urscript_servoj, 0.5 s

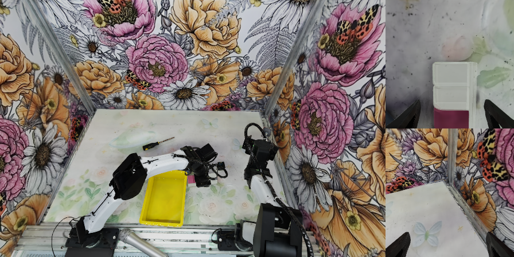R joints -9 71 32 21 14 3, 377 -409 200, 87 -39 -29, -40 -92 2, 93. L joints -57 138 112 -46 9 24, 272 -161 23, 4 -34 -94, -99 -14 1, 83. Camera -129 -93 895, 64 0 -77, 2 -100 1
servoj([-0.1641, 1.2464, 0.5613, 0.3714, 0.2377, 0.0516]) # right
rq_move(0) # right
servoj([-0.9914, 2.4151, 1.9532, -0.8042, 0.1548, 0.4215]) # left
rq_move(28) # left

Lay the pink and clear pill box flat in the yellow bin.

servoj([-0.9928, 2.4165, 1.9320, -0.7853, 0.1546, 0.4174]) # left
rq_move(30) # left
